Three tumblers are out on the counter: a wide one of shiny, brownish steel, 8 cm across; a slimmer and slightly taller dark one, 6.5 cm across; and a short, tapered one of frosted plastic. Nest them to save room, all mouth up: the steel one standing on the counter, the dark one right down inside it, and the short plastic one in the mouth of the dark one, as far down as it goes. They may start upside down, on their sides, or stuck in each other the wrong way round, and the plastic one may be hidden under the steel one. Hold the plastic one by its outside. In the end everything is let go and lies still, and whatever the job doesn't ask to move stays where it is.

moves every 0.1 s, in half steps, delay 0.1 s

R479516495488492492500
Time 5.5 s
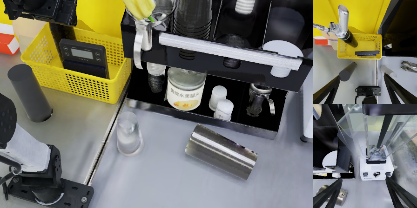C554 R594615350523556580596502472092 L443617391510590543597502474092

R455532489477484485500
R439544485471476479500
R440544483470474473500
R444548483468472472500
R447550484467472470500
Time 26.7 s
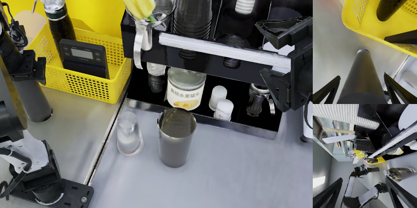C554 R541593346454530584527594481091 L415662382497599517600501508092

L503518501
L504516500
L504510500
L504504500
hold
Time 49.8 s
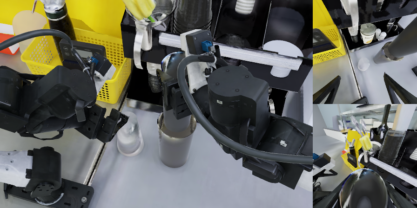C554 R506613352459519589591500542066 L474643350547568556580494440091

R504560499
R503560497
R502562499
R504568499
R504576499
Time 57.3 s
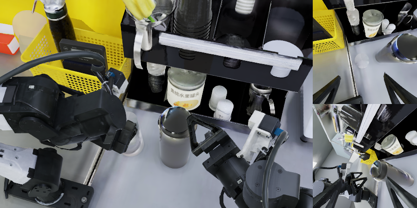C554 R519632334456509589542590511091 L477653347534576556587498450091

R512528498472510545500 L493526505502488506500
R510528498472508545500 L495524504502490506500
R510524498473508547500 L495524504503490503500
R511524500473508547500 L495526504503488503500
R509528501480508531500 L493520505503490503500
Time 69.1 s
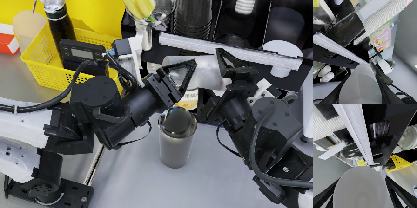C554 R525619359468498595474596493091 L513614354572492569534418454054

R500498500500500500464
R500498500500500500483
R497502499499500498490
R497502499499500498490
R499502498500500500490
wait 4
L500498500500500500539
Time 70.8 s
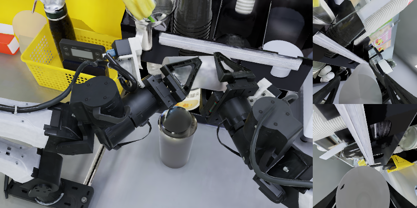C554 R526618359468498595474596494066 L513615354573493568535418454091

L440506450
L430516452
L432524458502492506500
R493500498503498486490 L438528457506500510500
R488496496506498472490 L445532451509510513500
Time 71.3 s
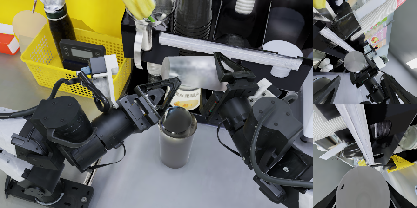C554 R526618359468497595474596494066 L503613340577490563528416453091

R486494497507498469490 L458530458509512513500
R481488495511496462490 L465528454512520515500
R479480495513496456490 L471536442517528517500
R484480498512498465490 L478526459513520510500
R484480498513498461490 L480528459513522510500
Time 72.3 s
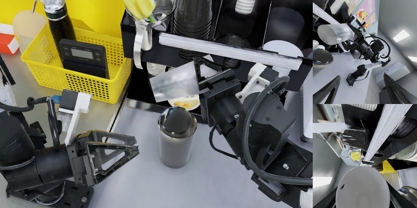C554 R518617357462504592525597506066 L489621314598494519508425434091

R479484495519496443490 L499516503508498503500
R479484495519496443490 L500514504508496503500
R479484495519494443490 L501512502505498502500
R481484495521494445490 L501512502505498502500
R481484495521494445490 L500508500
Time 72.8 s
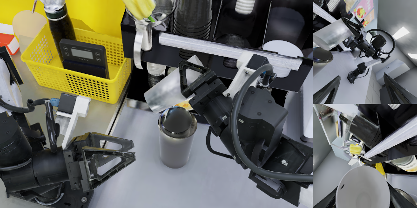C554 R514617355459508591553584516066 L489622314598494521510426433091

R481486495521494445490 L500506500
R481486495521494445490
R483486494521494445490
R483486496521494445490
R485486495521494445490
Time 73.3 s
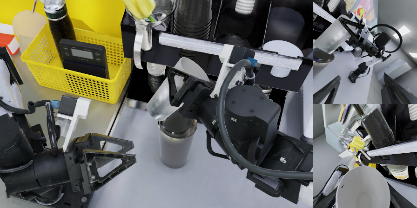C554 R510617353457512590576559528066 L489623314598495521511428432091

R486486497521494445490
R488486496521494445490
R491486499521494445490
R491486499522494446490
R494492500518496457490
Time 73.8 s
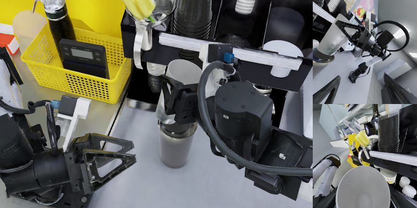C554 R507617351457517589589527538066 L489623314598495521511428432091

R496500501514498465490
R497506503511500472490
R497510503510500475490
R496514501508500477490
R498512501506500483490
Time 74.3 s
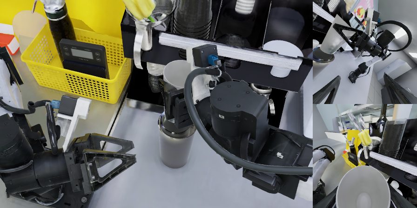C554 R507617351458518589591506541066 L489623314598495521511428432091

R498514501504500488490
R498516501501500491490
R498518501499500492490
R498518501497500493490
R498518501498500494490
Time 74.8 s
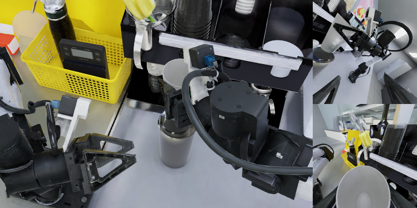C554 R507617351459517589591501542066 L489623314598495521511428432091

R498518501
R500514500
R500506500
hold
hold
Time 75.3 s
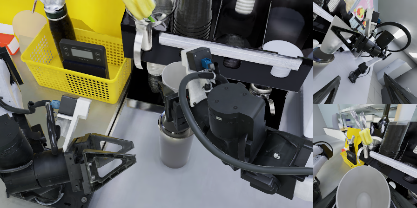C554 R506619352459519589591500542066 L489623314598495521511428432091

R498524501
R496548501
R496570501500500500490
R498572501
R500564500
R500542500
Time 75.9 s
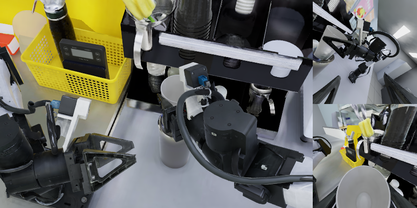C554 R506630352459518589591500542066 L489623314598495521511428432091

R500532500
R500526500
R500526500
R500524500
R500518500
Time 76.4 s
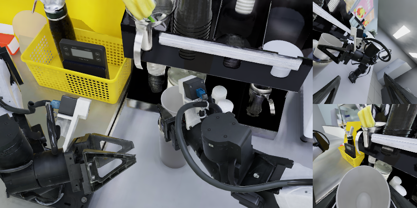C554 R506637352459518589591500542066 L489623314598495521511428432091

R500516500
R500516500
R500518500
R500516500
R500516500
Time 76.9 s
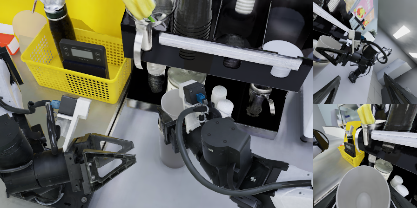C554 R506640352459517590591500542066 L489623314598495521511428432091

R500514500
R499514498
R499514498
R500514500
R500514500
R500514500
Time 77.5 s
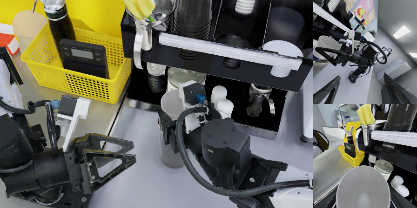C554 R506640352459516590591501541066 L489623314598495521511428432091

R502512499
R502512499
R502510499
R502510499
R502510499
R500508500
R502508499
R500506500
R499506498
R499504498
hold
R500502500500500500527
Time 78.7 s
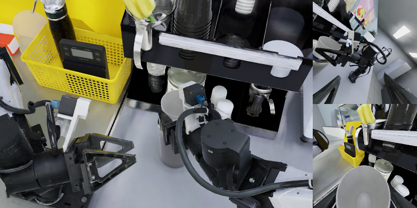C554 R506640352459517590591500541066 L489623314598495521511428432091

R500502500500500500527
R498490501503500503516
R493454505509500512500
R493454505509500512500
R493458505508500510500
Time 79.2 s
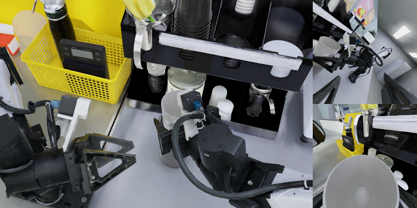C554 R507647351460522589591497542091 L489623314598495521511428432091

R504452483508500510500
R513450463505500507500
R524450441
R531450441504504505500
R534452448503508507500
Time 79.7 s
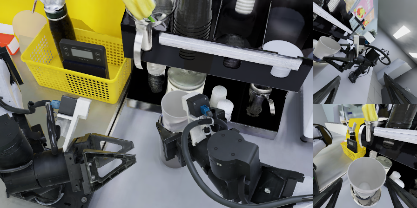C554 R509640343456520588589497545091 L489623314598495521511428432091

R533458457503510507500
R530466467500512506500
R527470475500512506500
R523474481500512506500
R520478486500510506500
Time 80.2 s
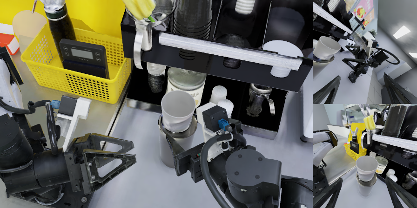C554 R513633333455518588589497546091 L489623314598495521511428432091

R519484488500510504500
R517484489500510506500
R515482490500508506500
R515484490500508504500
R513484491500508504500
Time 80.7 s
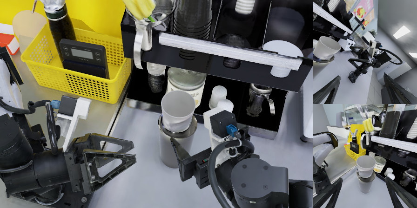C554 R515631330457517588590498544091 L489623314598495521511428432091

R511486496500506504500
R509490501501506504500
R507492502501506504500
R505494502501506502500
R504496500
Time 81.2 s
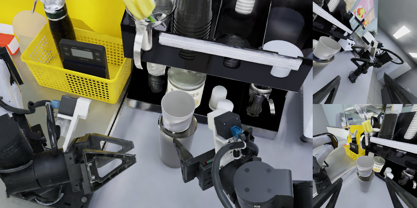C554 R516630329457517589590498543091 L489623314598495521511428432091

R504496500
R503496501
hold
hold
hold
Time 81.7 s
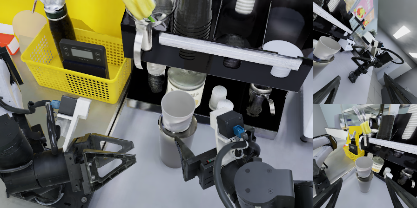C554 R517629329459516590591500542091 L489623314598495521511428432091

hold
hold
hold
hold
hold
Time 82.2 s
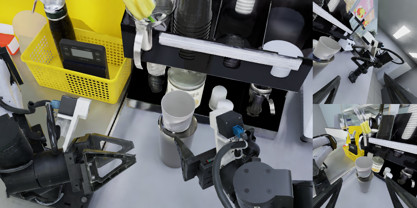C554 R517629329459516590591500541091 L489623314598495521511428432091

hold
hold
hold
hold
hold
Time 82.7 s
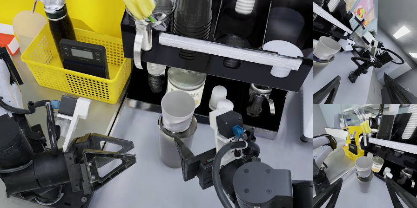C554 R517629329459516590591499541091 L489623314598495521511428432091

hold
hold
hold
hold
hold
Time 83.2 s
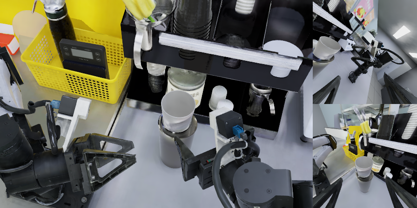C554 R517629329459516590591499541091 L489623314598495521511428432091

done
